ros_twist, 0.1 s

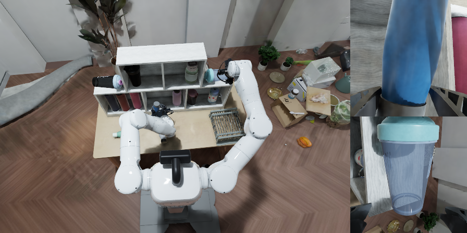R 649 -347 434, 60 -1 -80, 80 4 60, 78. L 586 120 177, 88 36 -30, -38 93 0, 46. Camera -185 7 1361, 50 -2 -87, -3 -100 0

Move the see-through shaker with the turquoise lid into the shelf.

right_twist: {linear: {x: 0.044, y: -0.006, z: -0.060}, angular: {x: 0.00, y: 0.00, z: 0.00}}
right_gripper: {position: 0.079}
left_twist: {linear: {x: 0.000, y: 0.000, z: 0.000}, angular: {x: 0.00, y: 0.00, z: 0.00}}
left_gripper: {position: 0.001}
